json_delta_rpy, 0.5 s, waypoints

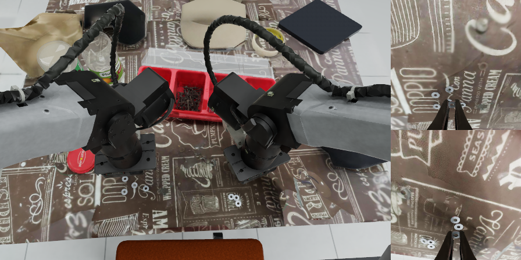R 210 -126 27, -3 -2 -100, 35 -94 1, 11. L 221 99 36, 0 0 -100, 5 -100 0, 10. Camera 54 0 559, 43 -4 -90, -5 -100 2

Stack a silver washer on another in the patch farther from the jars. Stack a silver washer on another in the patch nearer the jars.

{"right": {"position": {"x": 8.2, "y": 3.6, "z": -6.0}, "rotation": {"roll": 0.9, "pitch": -1.1, "yaw": 4.8}, "grip": 0.06}, "left": {"position": {"x": 2.2, "y": 3.9, "z": -16.0}, "rotation": {"roll": 0.8, "pitch": 0.7, "yaw": 1.6}, "grip": 0.05}}
